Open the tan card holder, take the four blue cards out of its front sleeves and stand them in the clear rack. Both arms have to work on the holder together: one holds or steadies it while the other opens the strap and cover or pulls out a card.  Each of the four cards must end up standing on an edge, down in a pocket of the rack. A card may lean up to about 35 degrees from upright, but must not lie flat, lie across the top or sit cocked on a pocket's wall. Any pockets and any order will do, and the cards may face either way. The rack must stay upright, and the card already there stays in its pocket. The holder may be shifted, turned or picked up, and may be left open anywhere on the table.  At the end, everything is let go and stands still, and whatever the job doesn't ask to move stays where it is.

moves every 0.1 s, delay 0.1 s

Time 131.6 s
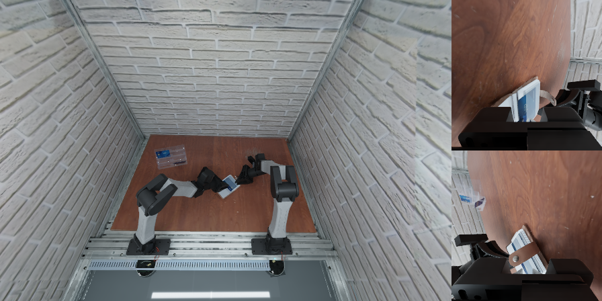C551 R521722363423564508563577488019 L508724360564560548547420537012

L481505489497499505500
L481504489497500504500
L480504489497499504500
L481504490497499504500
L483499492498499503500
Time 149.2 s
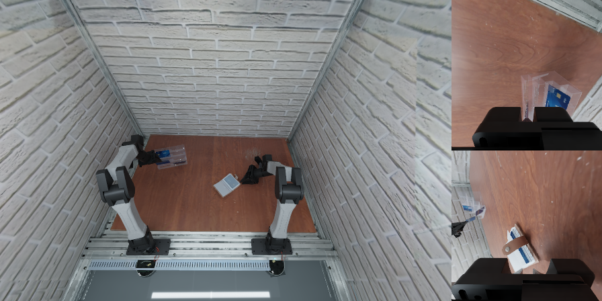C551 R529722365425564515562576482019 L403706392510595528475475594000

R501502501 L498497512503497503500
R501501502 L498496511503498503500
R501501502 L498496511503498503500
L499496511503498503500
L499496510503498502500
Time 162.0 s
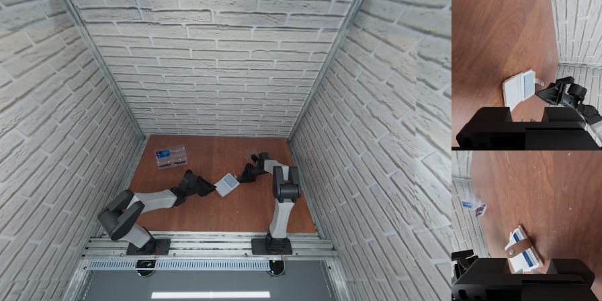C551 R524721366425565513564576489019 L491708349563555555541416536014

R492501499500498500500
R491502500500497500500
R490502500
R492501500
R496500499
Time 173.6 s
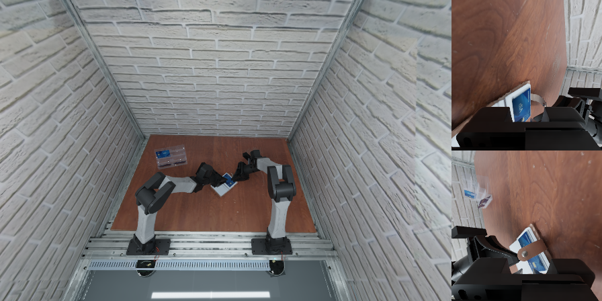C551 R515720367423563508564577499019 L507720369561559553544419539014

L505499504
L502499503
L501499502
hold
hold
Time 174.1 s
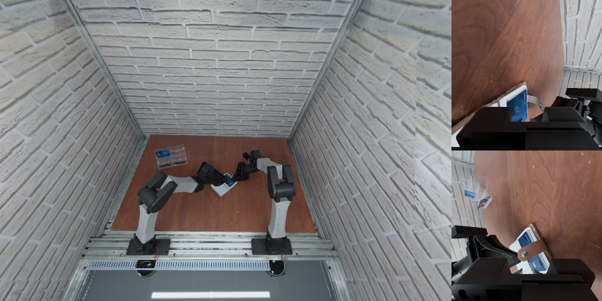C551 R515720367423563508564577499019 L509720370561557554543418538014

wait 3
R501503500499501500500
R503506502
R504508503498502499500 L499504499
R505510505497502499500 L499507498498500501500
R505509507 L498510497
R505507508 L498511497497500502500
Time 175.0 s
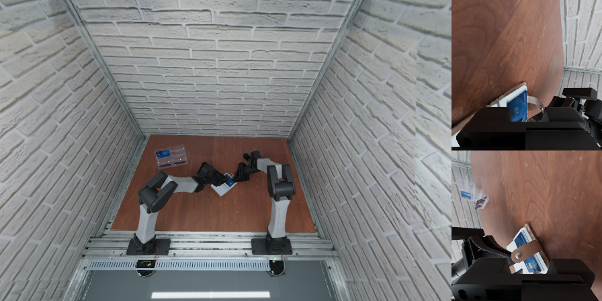C551 R516723367424564507564577495019 L509721370561558554543418538014

R503503509500502500500 L498509497
R503503509 L498508496
R503503509 L498509496498501502500
R503503509 L498509496
R503503509 L498508496
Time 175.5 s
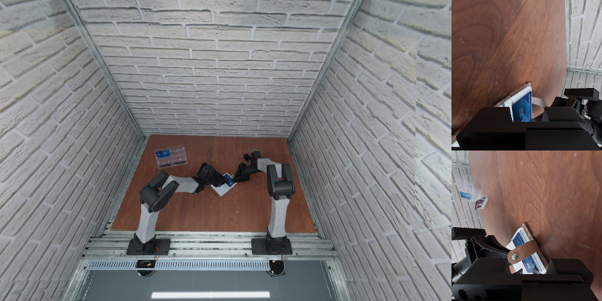C551 R516723367423563506563577494019 L509723370561559554544419539014

R503502509 L498507496
R503502508503501498500 L498507496
R502502508503501498500 L498507496
R502502508504500498500 L498507496
R502502507503500498500 L498507496
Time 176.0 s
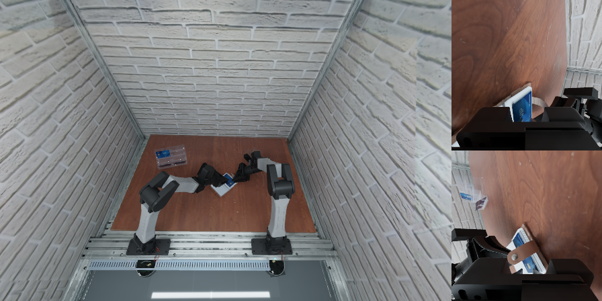C551 R516723367422563506562578492019 L509723370561559554544419539014

R502502506503500498500 L498507496
R502502504 L498507496
R502502502 L498506496
R501502502 L498506497
R501502502 L498506496
R501502502 L498506497
R501502502 L498506497
R501502502 L498506497
R501502501 L497506497
R501502501 L497506497
R501501501 L498506497
R501501501 L497506497
R501501501 L498506498
R501501501 L495506495
R501501501 L493506493498500502500
R501501501 L491506491498500502500
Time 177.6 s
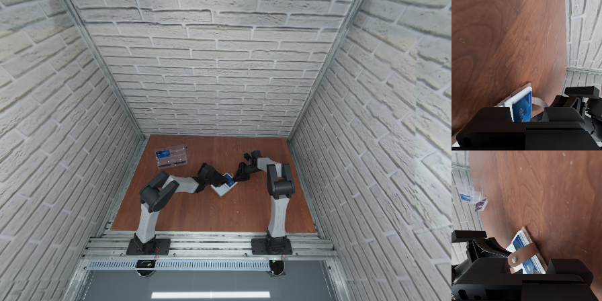C551 R516723368423563506563577493019 L509723370561558554544419539014

L489506489497500502500
R501501501 L487506487496500503500
R501501501 L485506485495499504500
R501501501 L486506486495499504500
R501501501 L484506485494499505500
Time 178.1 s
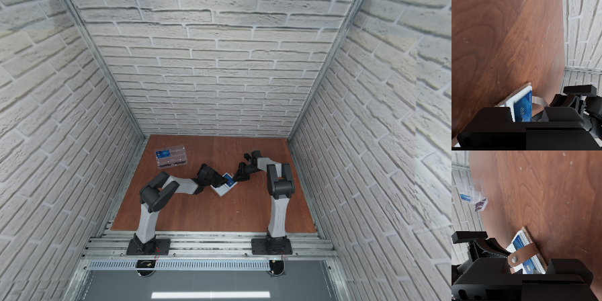C551 R516723368423563506563577493019 L508723369562556555542417537013

R501501501 L484506484494500505500
L485506485494500505500
L484505485494500505500
L484504486494499505500
R501501501 L484504486494499505500
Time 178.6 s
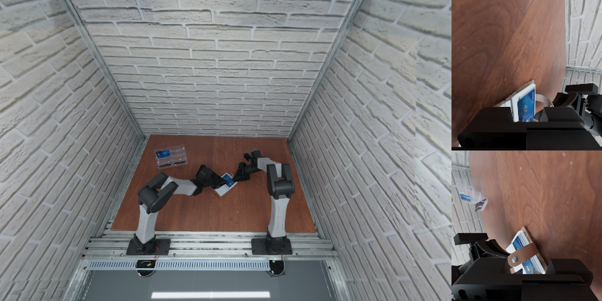C551 R516723368423563507563577493019 L506724367561557554543418538013

L486504488494499505500
R501501501 L488504490495499504500
L489504491495499504500
L489503491495499504500
L489503491495499504500
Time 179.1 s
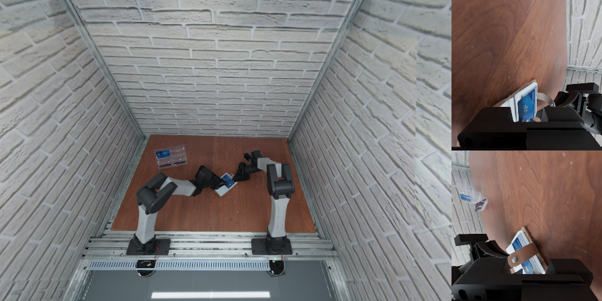C551 R516723368423563507563577493019 L505724366561558554543419539013

R501501501 L490503492495499504500
L492503495496500503500
L495503497497500502500
L497503499
L499502499
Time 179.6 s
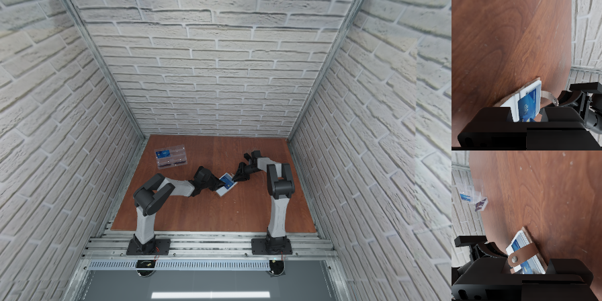C551 R516723368423563507563577493019 L503724364559562552546421541013

L499502499
L499502499
L499502499
L499502499
L500502499
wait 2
R501501501
R501501501
hold
L501498500
L501494502501500499500
L502491503
R501501501 L503487504503500498500
L504484506503500497500
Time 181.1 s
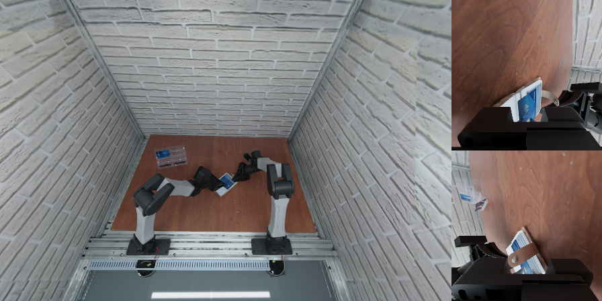C551 R516723368423563507563577493019 L503724363559563551546422542013

L506481508504500497500
L506481508505500496500
L506481509505499496500
L507481510506499496500
L507481510506499496500
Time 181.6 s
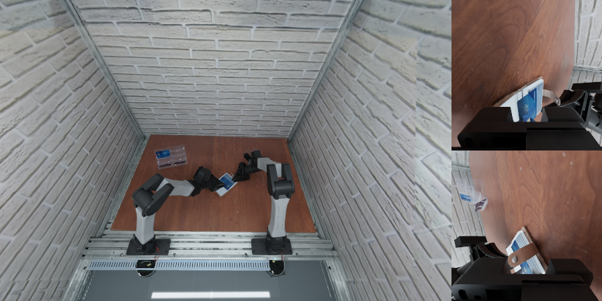C551 R516723368423563507563577493019 L503724363559563550547423543013

R501502501 L506481510506499496500
L506481511506499496500
L506481510506499496500
L507481509505499496500
L507481509505500496500
L506482510505500496500
L507482510505499495500
L507482509505499495500
L507483509505499495500
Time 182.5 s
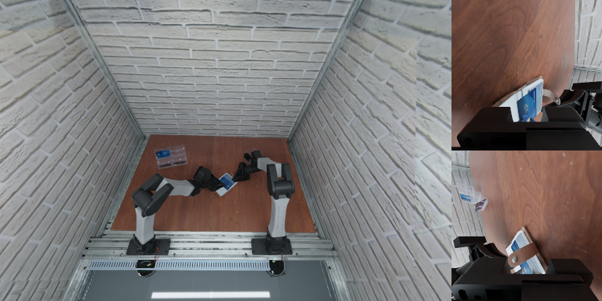C551 R516723368423563507563577493019 L503724363559564550547423543013

L507484508505499495500
L506487507504499496500
L504491506503499497500
L502495504502499498500
L501497503
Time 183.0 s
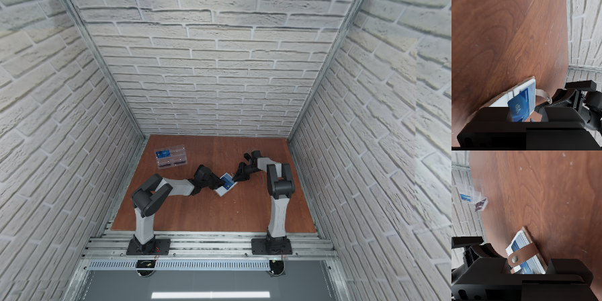C551 R516723368423563507563577493019 L504720364561560552545420540013

hold
hold
hold
hold
L499502499
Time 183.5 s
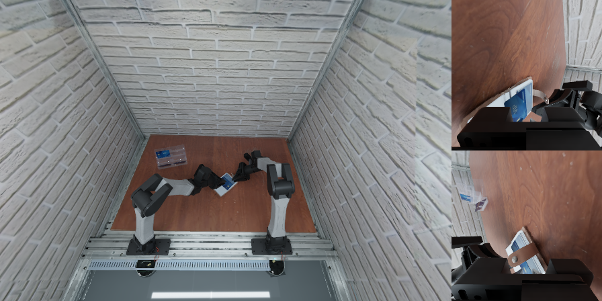C551 R516723368423563507563577493019 L504719365561559553544419539013

hold
L499502499
hold
L499502499
L499502499
L501505501
L502508504
L503508504
L503511504498500501500
L502516503498500502500
L501519501497500502500
L499524500496500503500
L499527499495500504500
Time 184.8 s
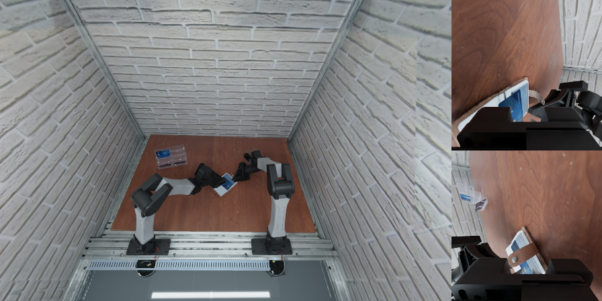C551 R516723368423563507563577493019 L505718366561558554543418538013

L499526499495500504500
L499522499496500503500
L499520499496500503500
L499519499497500503500
L499519499497500503500
L499519499497500503500
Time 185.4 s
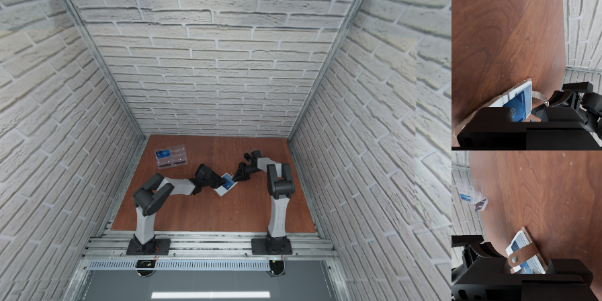C551 R516723368423563507563577493019 L505721366561559553544419539013

L498516499497500503500
L499510499
L499504500
L499504499
L498504498
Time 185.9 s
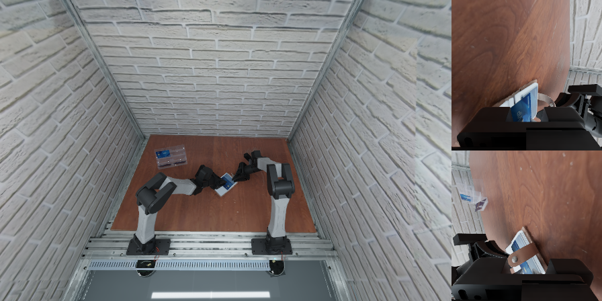C551 R516723368423563507563577493019 L505724366560561553545420541013

L498504498
L498504498
L498504498
L498504498
L498504498
L498504498
L499503499
L497504496
L495504494
L493504492498500501500
L491505490
L489506488498500502500
L487506486497500502500
L485506484496500503500
L483506483496500504500
L482507482495500504500
L482507482495500504500
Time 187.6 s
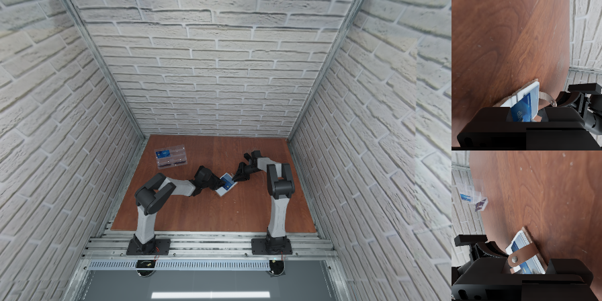C551 R516723368423563507563577493019 L504724364560560553545420541013

L481507483495500504500
L481507483495500504500
L480508483495500504500
L480508483495500504500
L482508484495500504500
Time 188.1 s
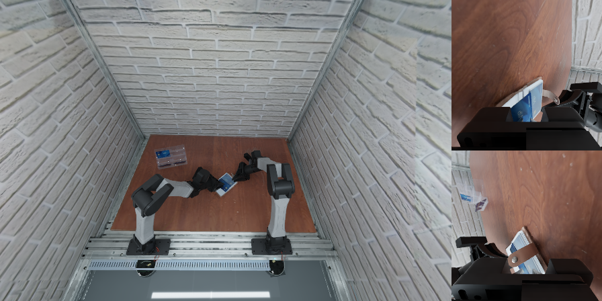C551 R516723369423563507563577494019 L501724362559562552545421542013

L483508483495500504500
L483508483495500503500
L483508483495500503500
L485507485496500503500
L487504488496500503500
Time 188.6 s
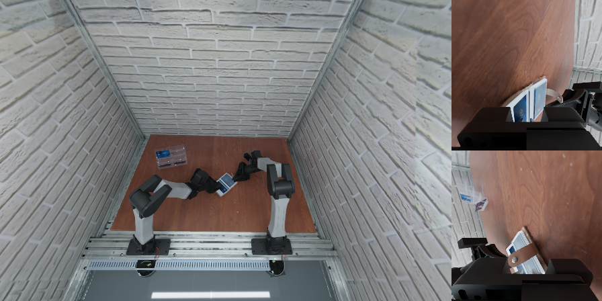C551 R516723369423563507563577494019 L499725360558563552546422543013

L488505489496500503500
L488505489496500503500
L488505489496500503500
L488505489497500503500
L490505490497500503500
L493506493497500502500
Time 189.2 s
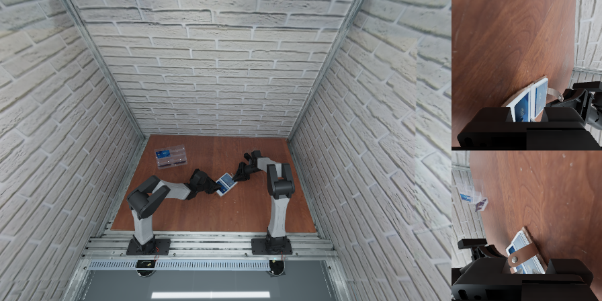C551 R516723369423563507563577494019 L497724358558563552546423544013

L496506495497500502500
L497506496
L497506496
L498506496
L498506496
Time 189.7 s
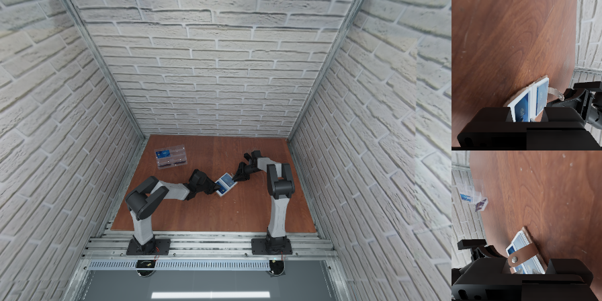C551 R516723369423563507563577494019 L497724358557564551546423545013

L498506497
L498506497
L498506497
L498506497
L498505497
L498505497
L498505497
L498505497
L499504498
L499504498
L499504498
L499504498
L499504498
L499504498
L499504498
L499504498
L499504498
L499504498
L497504497
L496503495
L494503494
L494503493
L493504494
L493504494
R503494500503501500500 L495504496
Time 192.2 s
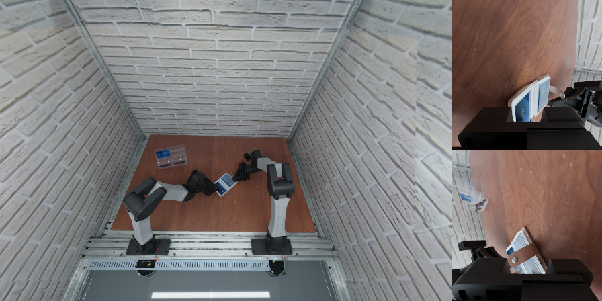C551 R516723369423563507563577494019 L495724356558564551546423545012

R504486499505501500500 L496504497
R502482495505500500500 L497505498
R499477491506499500500 L497505499
R487474478503496501500 L497505499
R475472466500492503500 L497505499
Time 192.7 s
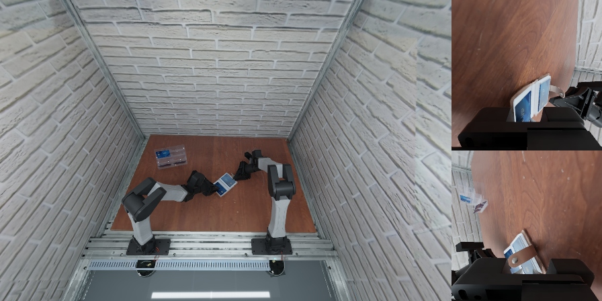C551 R519723371427567514568574501019 L495724356558564550546423545012

R473473463496492506500 L497505499
R468474461493490508500 L497505499
R467476460491490509500 L497505499
R474477463491492509500 L497504499
R475479463490492508500 L497505499
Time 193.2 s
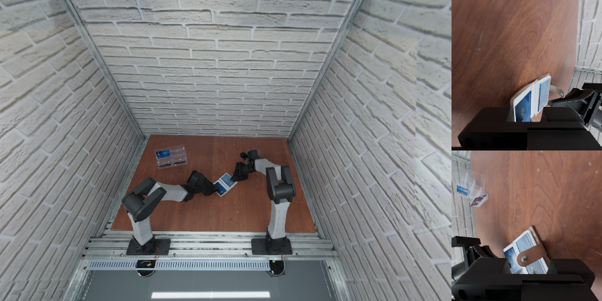C551 R512722367428568511569572509019 L495724356558564550546423545012

R476480463489493508500 L497505499
R476481464489493508500 L498505499
R479480466489494508500 L498505499
R481482467489495508500 L497505499
R483484468488495508500 L497505499
